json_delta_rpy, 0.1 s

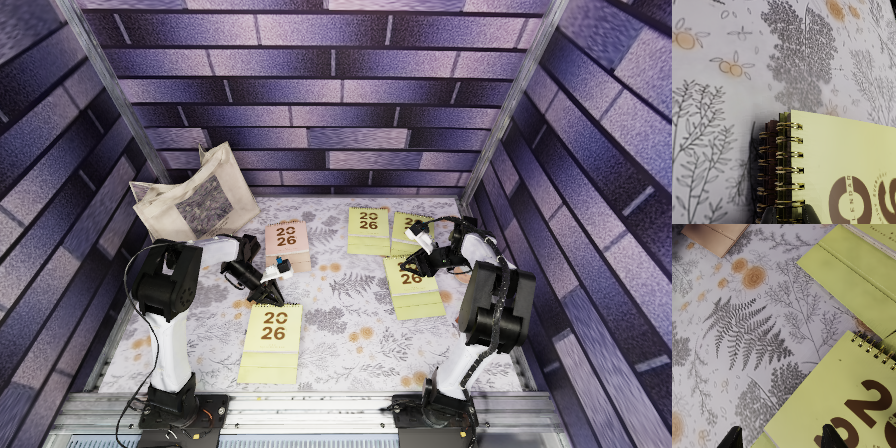R 357 -276 118, 26 69 -67, 72 -61 -35, 42. L 275 103 35, -35 -69 -64, -87 -1 49, 15. Camera -124 -55 882, 64 -1 -77, 0 -100 1

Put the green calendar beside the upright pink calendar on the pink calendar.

{"right": {"grip": 0.45}, "left": {"position": {"x": 0.0, "y": -0.6, "z": 0.7}, "rotation": {"roll": -0.1, "pitch": 0.2, "yaw": 0.0}, "grip": 0.00}}
